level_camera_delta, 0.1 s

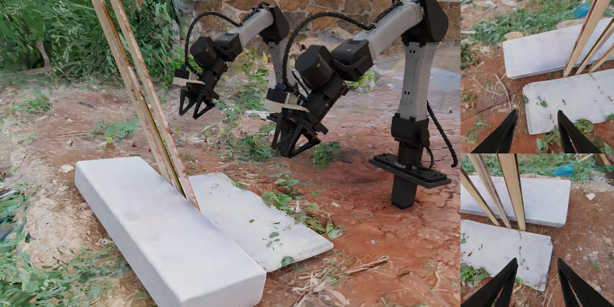R -123 286 1190, -46 75 -48, -72 0 69, 61. L 117 284 848, -61 75 -26, -39 0 92, 61. Camera 550, 0 33 94, 100 0 0

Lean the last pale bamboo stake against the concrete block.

done
